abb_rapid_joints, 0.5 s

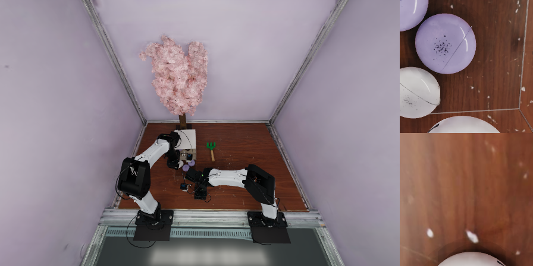R joints 68 114 75 -41 -4 -22, 137 68 17, 0 17 -98, 100 1 0, 70. L joints -15 97 71 -65 7 74, 277 209 92, -4 -12 -99, -100 -2 5, 48. Camera -116 50 876, 64 2 -77, 1 -100 -1
T_ROB_R: MoveAbsJ [68.0,114.3,75.2,-41.0,-3.5,-22.3], vmax, fine, tool0;
T_ROB_R: g_MoveTo 70.3;
T_ROB_L: MoveAbsJ [-15.3,96.6,70.7,-65.0,7.2,74.2], vmax, fine, tool0;
T_ROB_L: g_MoveTo 48.5;

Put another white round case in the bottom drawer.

T_ROB_R: g_MoveTo 70.6;
T_ROB_L: MoveAbsJ [-19.8,104.3,69.8,-63.8,4.3,67.4], vmax, fine, tool0;
T_ROB_L: g_MoveTo 38.3;
